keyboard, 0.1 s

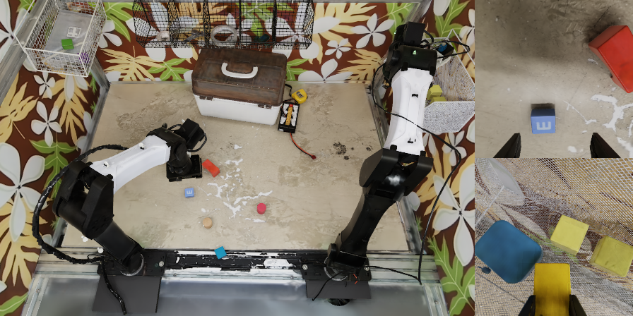R 484 621 558, 65 71 27, 43 -5 -90, 28. L -174 851 402, 4 100 7, 99 -5 11, 54. Camera 925, -2 87 48, 100 2 0

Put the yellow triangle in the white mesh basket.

R> x28 L> f1
